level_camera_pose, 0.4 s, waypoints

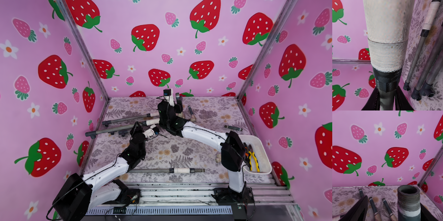R 44 567 566, 33 4 94, 92 -25 -31, 62. L -180 687 461, -22 16 96, 15 98 -13, 21. Camera 894, -1 77 64, 100 2 0
R511642391533504594592475469062 L455672365478516596515598487021

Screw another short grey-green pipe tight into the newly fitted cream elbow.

R509642386532504595592474470064 L454671365475515596515598489000
